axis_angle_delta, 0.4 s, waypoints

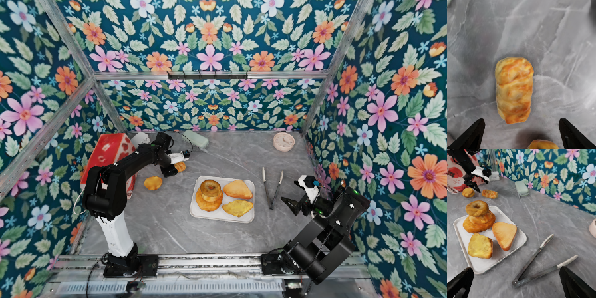R 216 -320 214, 66 67 -35, 71 -71 -1, 92. L 428 203 80, 32 -9 -94, -89 -37 -27, 81. Camera -115 -55 884, 63 -1 -77, -1 -100 0

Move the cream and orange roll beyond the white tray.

right position: 0.0 0.0 0.0; gripper: 9.2
left position: 3.1 -0.1 -6.2; rotation: 0.48 -0.87 0.06 1.8; gripper: 8.0
